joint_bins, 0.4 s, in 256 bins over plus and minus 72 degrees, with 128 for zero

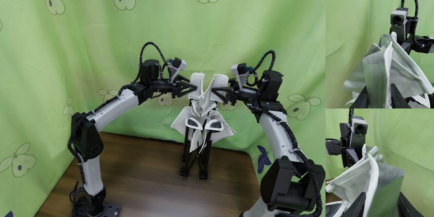R joints 0 86 90 -3 -72 -4, 369 -137 460, 30 96 0, 95 -30 8, 46. L joints -29 100 105 -7 50 0, 362 -45 459, 20 -98 -2, -98 -20 3, 30. Camera -262 -47 799, 79 16 -60, 20 -98 0

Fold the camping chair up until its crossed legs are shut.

128 129 129 128 128 127 107 128 128 128 127 128 128 65
